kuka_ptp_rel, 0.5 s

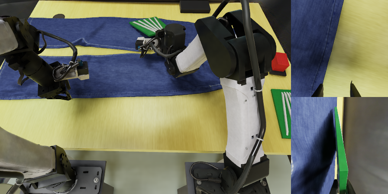R joints 21 130 64 53 6 -87, 551 -42 68, 94 24 -23, 22 3 97, 10. L joints 16 87 57 -60 14 89, 248 261 78, 7 -23 -97, -95 -30 0, 35. Camera -55 3 558, 52 1 -86, 2 -100 0

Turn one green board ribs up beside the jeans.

R: PTP_REL {A1 0.22, A2 0.00, A3 0.09, A4 -0.12, A5 0.21, A6 0.03}
R: GRIP(0.0)
L: GRIP(33.7)
